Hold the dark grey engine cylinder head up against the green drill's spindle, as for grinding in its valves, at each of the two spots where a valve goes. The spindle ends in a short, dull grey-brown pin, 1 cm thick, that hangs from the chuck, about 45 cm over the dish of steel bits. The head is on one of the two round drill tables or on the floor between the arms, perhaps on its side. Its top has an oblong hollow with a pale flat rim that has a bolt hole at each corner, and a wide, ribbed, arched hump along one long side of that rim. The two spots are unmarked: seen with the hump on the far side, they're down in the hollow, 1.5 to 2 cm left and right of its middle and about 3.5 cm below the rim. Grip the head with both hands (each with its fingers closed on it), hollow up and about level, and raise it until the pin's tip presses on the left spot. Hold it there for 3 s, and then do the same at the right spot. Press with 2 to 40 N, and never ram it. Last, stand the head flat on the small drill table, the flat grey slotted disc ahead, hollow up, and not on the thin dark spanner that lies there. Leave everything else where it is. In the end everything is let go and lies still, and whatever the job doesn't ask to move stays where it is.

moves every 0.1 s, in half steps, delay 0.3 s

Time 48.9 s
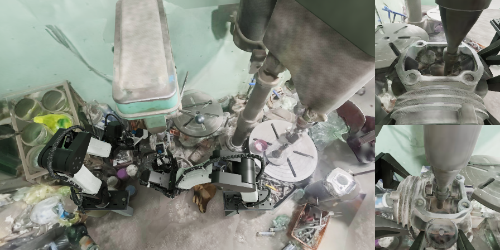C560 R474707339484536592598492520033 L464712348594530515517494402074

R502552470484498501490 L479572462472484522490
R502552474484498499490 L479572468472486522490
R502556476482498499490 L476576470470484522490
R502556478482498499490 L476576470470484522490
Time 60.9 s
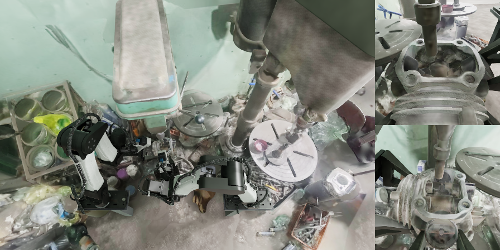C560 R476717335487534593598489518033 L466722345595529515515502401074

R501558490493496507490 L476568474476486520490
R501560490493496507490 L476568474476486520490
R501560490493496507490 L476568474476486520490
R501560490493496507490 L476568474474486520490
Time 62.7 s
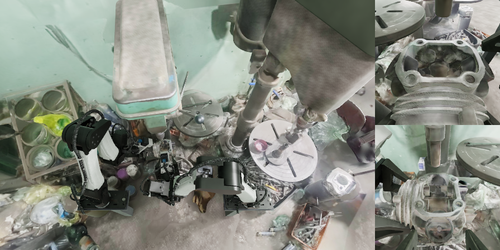C560 R477721335487536592599496516052 L465728346592536516518496402074

R582578402457466458500 L507500432465518483490
R606564434455474458500 L508498424467520485490
R627566466456484454500 L509498418467520485490
R646580500454492448500 L510500402469522489490
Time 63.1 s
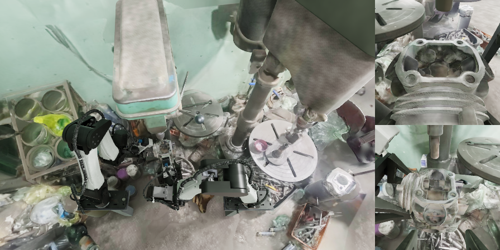C560 R479718329481537591597495523052 L465729346592536515518495402074

R649590516452496446500 L511500387468524493490
R647596522452498446500 L529498370472526500490
R639598515450496448500 L545492365473528506490
R628598508448492450500 L574482384477518510490
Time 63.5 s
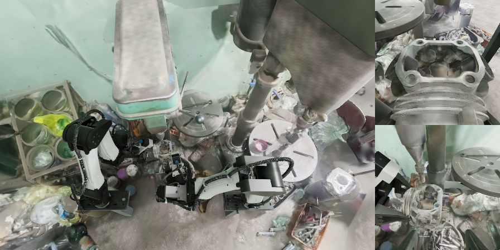C560 R491701330478539590597501523052 L465731344591539515518495402074

R620600506446492453500 L588476407477502512490
R612602505443490455500 L586470435475480510490
R602604502443488459500 L576470458473460506490
R592606499441486461500 L559466485474446498490
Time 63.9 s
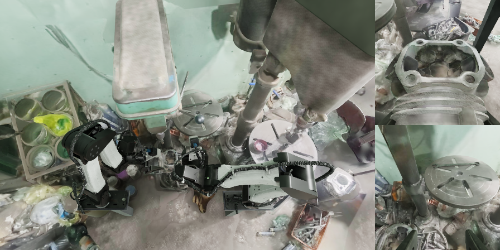C560 R507691339487540591599502514052 L474729333588547508509501400074

R580606498440484467500 L554460506477440492490
R570604500440482471500 L552446526481436482490
R560598503439480479500 L557428539488436477490
R550588508441480485500 L558414547494436471490
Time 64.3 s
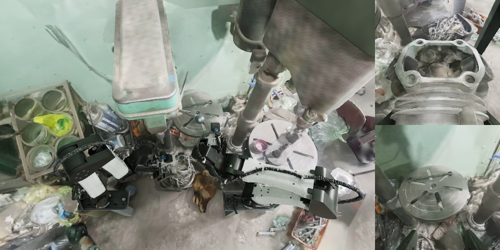C560 R529680350500542591600502499052 L488726325581555519522501403074

R539576515444478493500 L556408549497438468490
R530572521448476502500 L550408554499438468490
R526572526451474508500 L543410558499438468490
R512576527453470512500 L537412561501438468490
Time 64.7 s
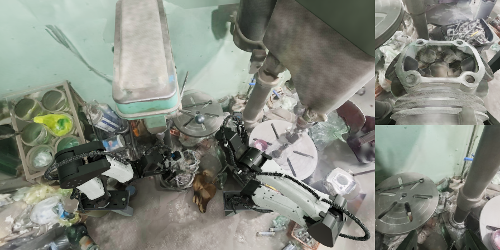C560 R550673356515544589599499484052 L496720330574554540546502411074

R496578530457466517500 L535412563503438468490
R473586530456460519500 L531418565502440470490
R459592531458458521500 L529428567502440472490
R438604527458456523500 L525444568500440474490
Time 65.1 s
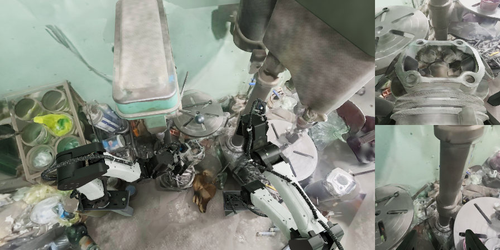C560 R567666359526544586596498472052 L501712337565550557564504423074

R424612524460454523500 L519460568500438478490
R418618523460456523500 L513468567500438480490
R420618522460458523500 L511472567501438482490
R424616522460460523500 L506474569503438482490
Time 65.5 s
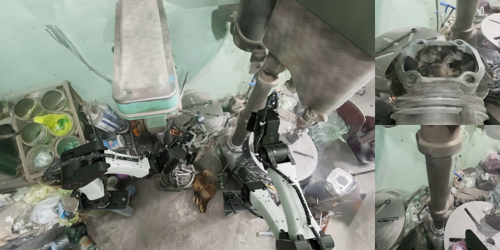C560 R573662360527544586596498471052 L508701348551542575582502443074

R424616522460460523500 L504476571505438482490
R424616520460462523500 L498482574507436485490
R426616520460462523500 L492486576509436485490
R426616520460462523500 L483496583511434487490
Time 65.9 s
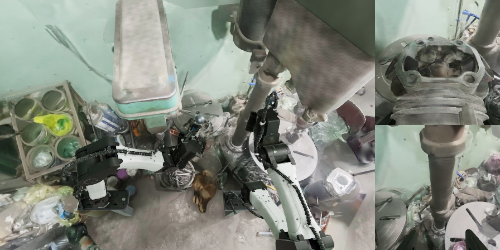C560 R573662360526544586596498472052 L514697357534540585593501462074

R426616520460462523500 L475502586513432489490
R426616520460462523500 L469512584515436491490
R426616520460462523500 L466520575515440493490
R426616520460462523500 L461522559513450493490
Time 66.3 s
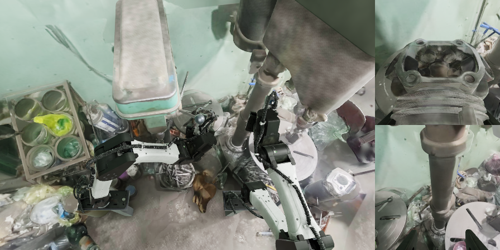C560 R573662360526544586596498472052 L519696369516537591599498483074

R426616520460462523500 L462520547510456495490
R426616520460462523500 L462510527510466497490
R428612518462464523500 L465502513512472497490
R435598515466466521500 L465496505512474497490
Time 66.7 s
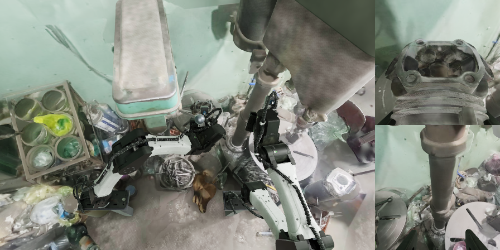C560 R573662361525544586596498473052 L519699378502535593600497499074

R441570509476470520500 L468496503512476497490
R443550509482472521500 L468496503512476497490
R445546508484474521500 L470496502512478497490
R445546508484474521500 L470496502512478497490
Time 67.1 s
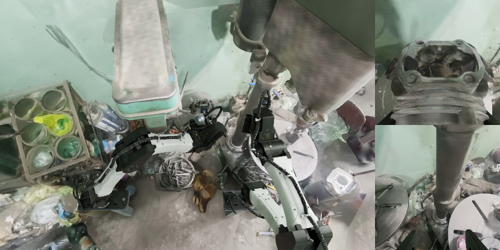C560 R570671362521554582597496477052 L518700381499536593600497502074

R445546508484474521500 L470496504512478497490
R445546508484474521500 L470496504512478497490
R445546508484474521500 L470496504512478497490
R449542506486474519500 L470496504512478497490
R453532506489478517500 L470496502512478497490
R460518503495480516500 L472496502512478499490
R464508503497482514500 L474498502510482501490
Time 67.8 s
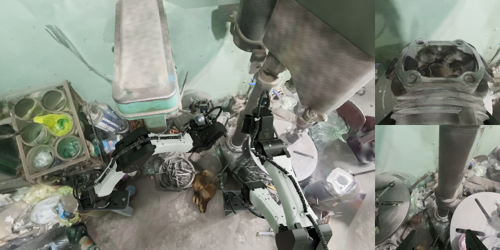C560 R569674362518557580598498480052 L518700381498535594600496503074

R466506503499484514500 L478498500508484501490
R466506501499484512500 L480496500508486501490
R468506501499484512500 L480496500508486501490
R468506501499484512500 L480496500508486503490
